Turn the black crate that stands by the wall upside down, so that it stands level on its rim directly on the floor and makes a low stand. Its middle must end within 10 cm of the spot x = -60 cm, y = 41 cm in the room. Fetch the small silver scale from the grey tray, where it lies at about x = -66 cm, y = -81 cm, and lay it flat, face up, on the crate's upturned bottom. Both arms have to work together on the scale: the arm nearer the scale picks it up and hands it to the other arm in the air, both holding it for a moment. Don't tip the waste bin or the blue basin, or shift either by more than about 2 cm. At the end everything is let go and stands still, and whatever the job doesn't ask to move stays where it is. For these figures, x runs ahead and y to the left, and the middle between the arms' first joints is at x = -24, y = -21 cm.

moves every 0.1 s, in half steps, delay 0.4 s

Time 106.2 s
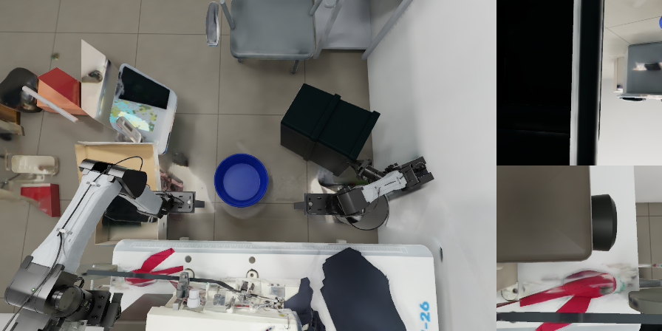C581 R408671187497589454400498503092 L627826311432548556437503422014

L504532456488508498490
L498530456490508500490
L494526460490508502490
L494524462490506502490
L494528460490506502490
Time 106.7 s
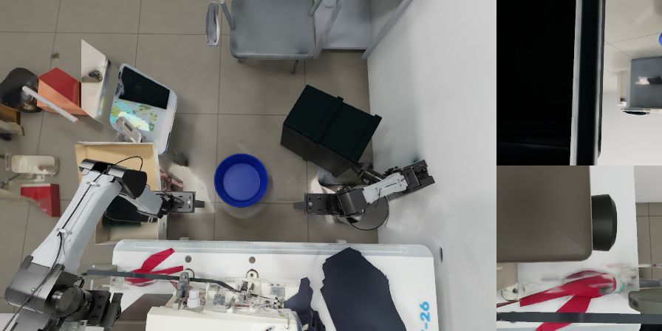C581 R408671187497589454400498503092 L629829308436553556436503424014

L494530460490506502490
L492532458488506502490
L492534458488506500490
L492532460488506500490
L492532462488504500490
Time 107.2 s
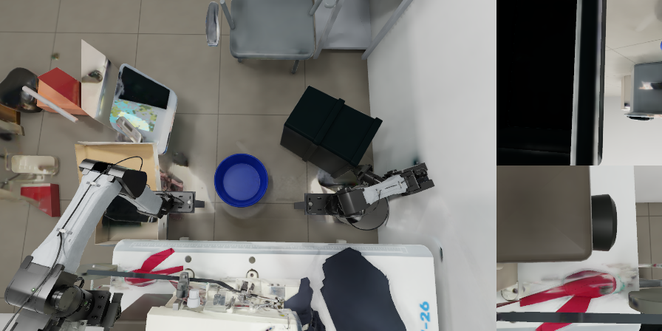C581 R408671187497589454400498503092 L630832306439555557434504425014

L490530462488504502490
L490530464488504500490
L492532464488504500490
L490530464488504502490
L488528466488502502490
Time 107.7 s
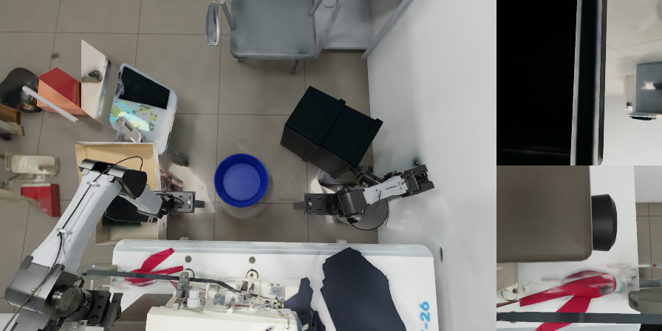C581 R408671187497589454400498503092 L630832305439554558433504426014

L488524474488498500490
L488520482488494500490
L486518486490492500490
L486516488490492500490
L488516490492492498490
L486514488492492500490
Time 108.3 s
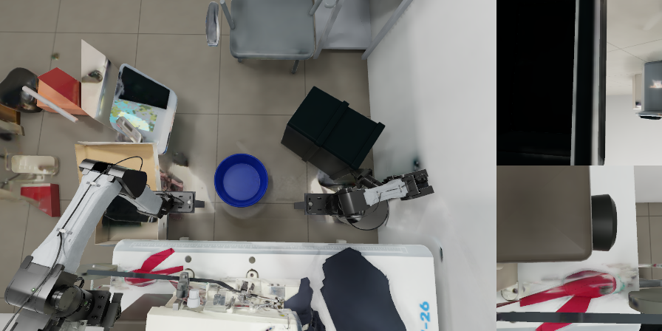C581 R408671187497589454400498503092 L630833302442554561429502430014

L486512490494492500490
L486512490494494500490
L484510492496492498490
L482510494496492500490
L480508494496494500490
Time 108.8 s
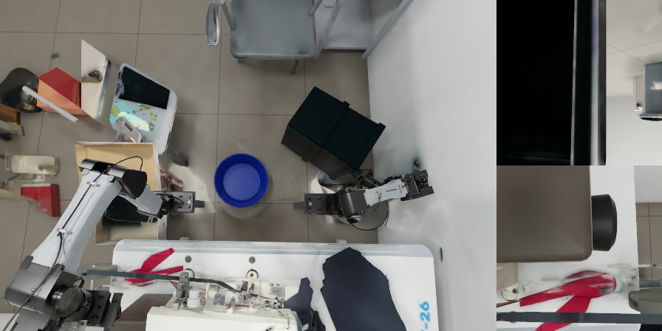C581 R408671187497589454400498503092 L631834302442555561428501430014

L482508494496494500490
L480508494496494502490
L482508494496492500490
L482508494496492500540
L482508494496492500540
L484504496498494502534
L502488508504500500509
L514482514508502498500
L516482514508504500500
L518482514506504498500
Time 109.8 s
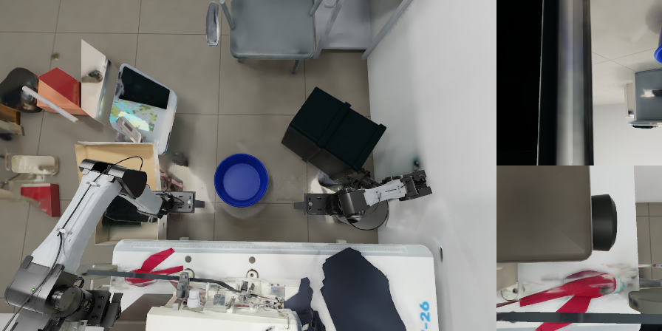C581 R408671187497589454400498503092 L628838299440558555431498428053

L520484512506504498500
L544470494498504490500
L570456474490502482500
L578432467486502478508
L578420465484502478508
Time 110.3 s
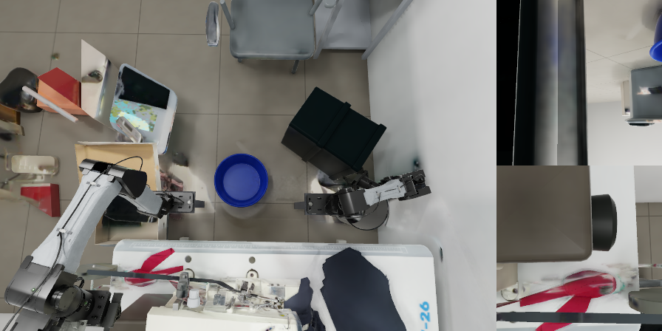C581 R408671187497589454400498503092 L626837299439557555432497427059

L554410470486502486509
L536412474488502492506
L524412484492500492508
L522412494496496490506
L530424512502488478506
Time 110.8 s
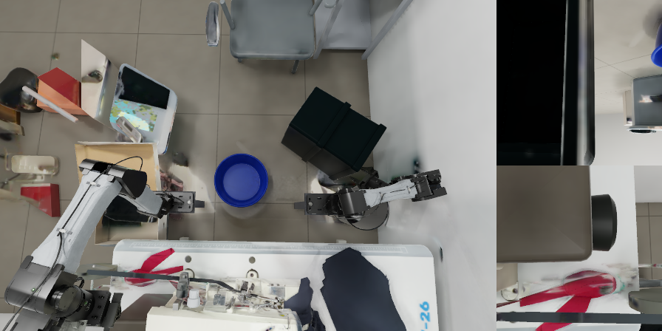C581 R408671187497589454400498503092 L634827297444563553432501427066

L538436528506480468500
L536454540508472462500
L532464546508468462500
L530476544508468462505
L532482542508470460505
